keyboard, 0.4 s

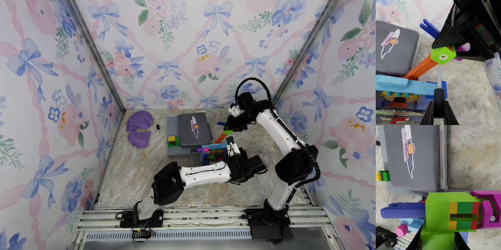R 216 674 506, -38 90 21, 93 37 8, 30. L 218 677 393, 5 39 92, 94 -34 9, 13. Camera 900, 0 78 62, 100 0 0

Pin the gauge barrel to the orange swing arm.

R> w1 x13 L> a1 r1 w9 x13
